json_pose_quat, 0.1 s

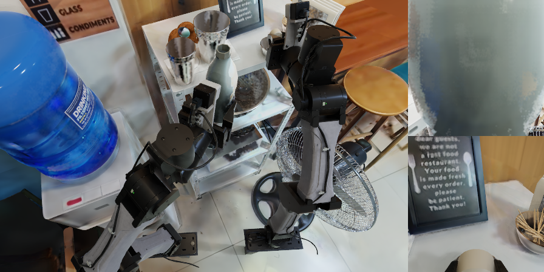R 427 -158 62, 98 13 -15, 14 -99 0, 29. L 233 5 54, 86 -51 -2, -51 -86 0, 61. Camera -83 47 458, 50 0 -87, -5 -100 -2
{"right": {"position": [0.427, -0.158, 0.062], "rotation": [0.043, -0.756, -0.053, -0.651], "gripper": 0.029}, "left": {"position": [0.233, 0.005, 0.054], "rotation": [0.185, 0.690, -0.189, 0.674], "gripper": 0.061}}

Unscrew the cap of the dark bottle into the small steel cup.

{"right": {"position": [0.427, -0.158, 0.065], "rotation": [0.041, -0.751, -0.051, -0.657], "gripper": 0.000}, "left": {"position": [0.232, 0.006, 0.055], "gripper": 0.021}}
